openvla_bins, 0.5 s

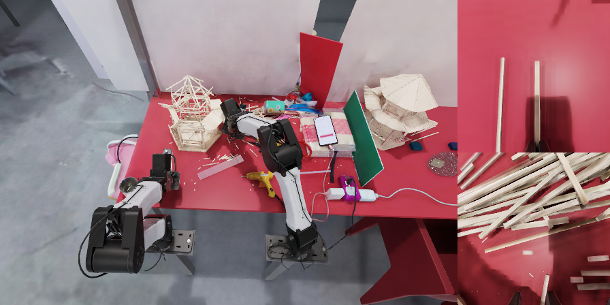R 21 -96 1078, -5 5 100, 93 37 3, 21. L -244 102 940, -13 0 99, 99 8 13, 4. Camera 849, 0 -57 -82

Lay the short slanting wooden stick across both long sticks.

129 129 129 127 128 128 21 128 126 127 129 127 128 40
